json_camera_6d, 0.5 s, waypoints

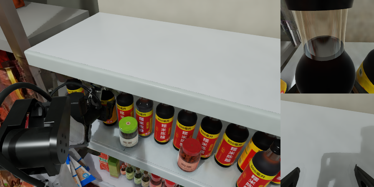R 375 -56 408, 14 -14 98, 99 9 -13, 92. L -137 27 761, 36 -41 84, 93 25 -27, 64. Camera 638, 0 -77 -64
{"right": {"position": [0.375, -0.056, 0.408], "rotation": [0.072, -0.986, -0.149, 0.987, 0.092, -0.132], "gripper": 0.092}, "left": {"position": [-0.137, 0.027, 0.761], "rotation": [0.095, -0.878, -0.468, 0.930, 0.246, -0.274], "gripper": 0.064}}

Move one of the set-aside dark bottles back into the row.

{"right": {"position": [0.375, -0.056, 0.408], "rotation": [0.070, -0.986, -0.150, 0.987, 0.090, -0.133], "gripper": 0.092}, "left": {"position": [-0.128, 0.034, 0.765], "rotation": [0.079, -0.886, -0.456, 0.923, 0.238, -0.302], "gripper": 0.075}}
